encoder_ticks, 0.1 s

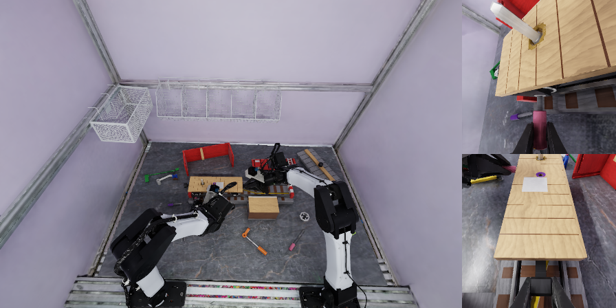R joints 18 127 90 -28 -55 -61, 415 -22 74, -2 85 -53, 100 2 0, 20. L joints -41 99 44 -12 -57 -10, 332 206 66, 70 50 -51, 1 -72 -69, 13. Camera -51 50 859, 64 1 -77, 3 -100 1
2257,3490,3069,1724,1427,1354,20,1587,3169,2553,1907,1400,1938,13

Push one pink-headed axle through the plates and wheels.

2260,3491,3071,1722,1429,1353,0,1599,3192,2567,1945,1393,1978,0
